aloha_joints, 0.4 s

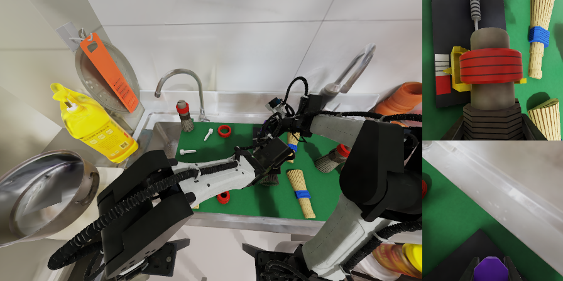R joints -9 120 80 -15 -36 -39, 511 -213 61, 56 51 -65, 67 -75 -1, 24. L joints -55 118 79 -10 -6 -51, 320 -191 56, 46 -47 -75, -14 -88 46, 49. Camera 78 -2 556, 55 7 -83, 7 -100 -3
[-0.954, 2.052, 1.371, -0.179, -0.110, -0.895, 0.53, -0.162, 2.095, 1.405, -0.258, -0.635, -0.678, 0.25]

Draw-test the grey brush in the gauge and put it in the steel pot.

[-0.929, 2.092, 1.442, -0.227, -0.083, -0.862, 0.06, -0.164, 2.098, 1.404, -0.240, -0.626, -0.673, 0.00]
